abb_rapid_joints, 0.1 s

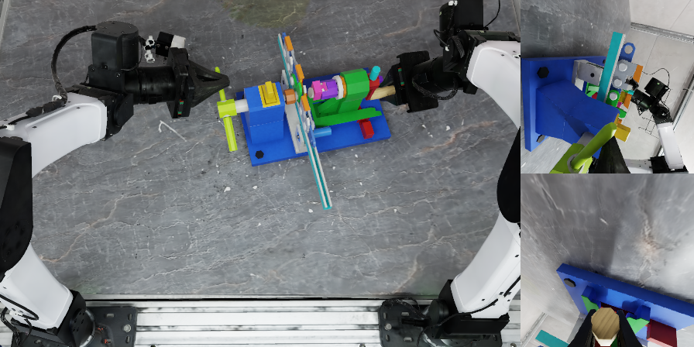R joints -1 115 79 -39 -25 76, 426 -246 51, 24 41 -88, -92 -20 -34, 20. L joints -15 106 58 11 53 -72, 399 63 135, 26 -90 -34, 32 -26 91, 0. Camera 3 6 815, 32 -1 -95, -1 -100 1
T_ROB_R: MoveAbsJ [-1.2,114.5,78.6,-38.9,-24.6,75.6], vmax, fine, tool0;
T_ROB_R: g_MoveTo 19.6;
T_ROB_L: MoveAbsJ [-14.6,106.3,57.7,11.2,53.4,-71.7], vmax, fine, tool0;
T_ROB_L: g_MoveTo 0.0;

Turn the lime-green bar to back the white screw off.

T_ROB_R: MoveAbsJ [-1.1,114.7,78.7,-38.3,-24.6,76.0], vmax, fine, tool0;
T_ROB_R: g_MoveTo 14.4;
T_ROB_L: MoveAbsJ [-13.7,110.3,58.1,14.2,54.2,-70.3], vmax, fine, tool0;
